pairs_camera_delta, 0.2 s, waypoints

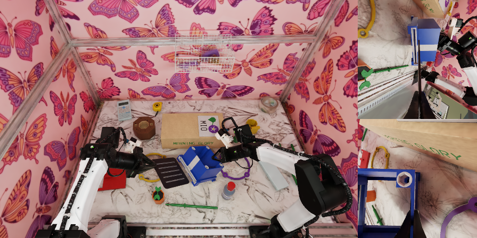R 163 177 895, -68 32 66, 71 7 70, 3. L -96 171 726, 81 25 53, 52 -73 -45, 3. Camera 880, -1 -64 -77

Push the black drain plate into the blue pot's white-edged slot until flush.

R: position x=+2 y=+0 z=+3 rotation rx=-0.6 ry=-2.1 rz=+1.0 grip=-3 | L: position x=+14 y=+0 z=+22 rotation rx=+0.1 ry=-1.7 rz=-0.6 grip=-3
